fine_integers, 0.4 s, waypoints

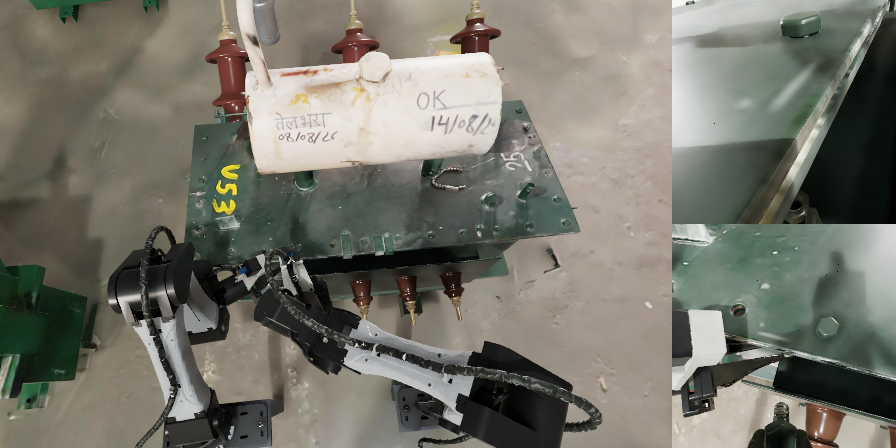R 255 56 55, 69 25 -68, 25 -96 -9, 15. L 329 101 -67, 46 -86 -21, -89 -45 -11, 17. Camera 58 -22 803, 38 -2 -92, -10 -100 -1
25497,5619,5479,-27070,-2923,-11493,1517,32886,10087,-6725,17153,-11630,14760,1693

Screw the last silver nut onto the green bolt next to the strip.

25952,5787,3604,-27070,-1242,-12759,0,32895,10095,-6741,17162,-11629,14761,1734
